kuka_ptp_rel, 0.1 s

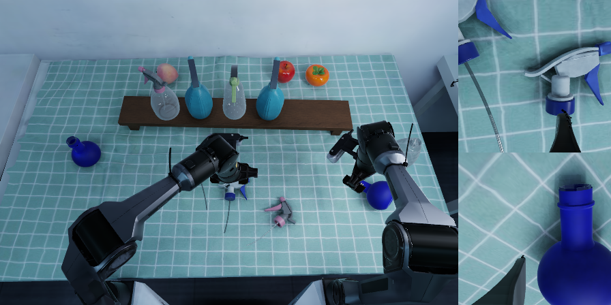R joints -6 97 -67 -19 66 -44, 301 -391 111, -4 -33 -94, 71 -67 20, 99. L joints -47 111 -93 0 66 -44, 292 -16 122, 12 -10 -99, -10 -99 9, 46. Camera 22 -18 857, 43 1 -90, -1 -100 -2

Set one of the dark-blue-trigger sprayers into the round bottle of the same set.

R: PTP_REL {A1 -0.69, A2 -0.02, A3 0.08, A4 -0.13, A5 0.02, A6 -1.21}
R: GRIP(99.8)
L: PTP_REL {A1 -0.18, A2 0.16, A3 0.30, A4 -0.17, A5 0.09, A6 0.08}
L: GRIP(45.3)
